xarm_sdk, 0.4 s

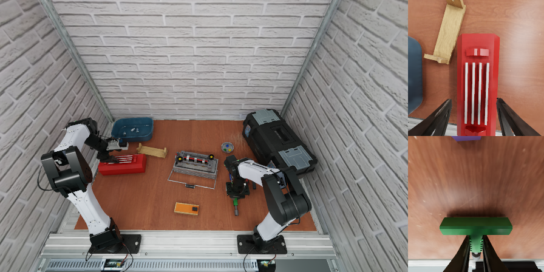R 195 -217 20, -16 -1 -99, 0 -100 1, 19. L 379 382 112, 9 -35 -93, -99 -9 -6, 62. Camera -123 -59 886, 64 0 -77, 0 -100 1
right.set_servo_cartesian([194.7, -217.1, 20.1, 179.3, 9.4, -0.1])
right.set_gripper_position(186)
left.set_servo_cartesian([379.1, 381.6, 112.4, -176.1, -20.8, -86.5])
left.set_gripper_position(603)

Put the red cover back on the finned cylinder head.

right.set_servo_cartesian([190.5, -219.2, 20.5, 178.8, 10.5, -0.1])
right.set_gripper_position(0)
left.set_servo_cartesian([378.8, 381.4, 112.4, -176.2, -20.8, -86.4])
left.set_gripper_position(596)
